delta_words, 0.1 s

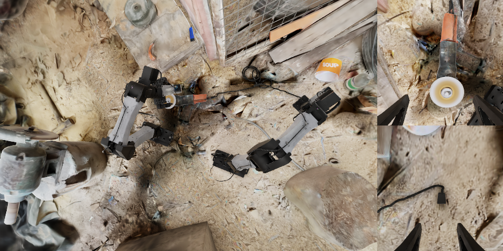R 384 1000 106, 22 95 23, 70 1 -72, 53. L -263 924 168, 31 95 7, 13 3 -99, 95. Camera 1091, -18 98 1, 98 18 0

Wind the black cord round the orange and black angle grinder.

R right 6 up 2 away 2 cw 1 tipright 1 close 1 L right 4 down 3 near 9 tipnear 2 cw 2 tipright 1
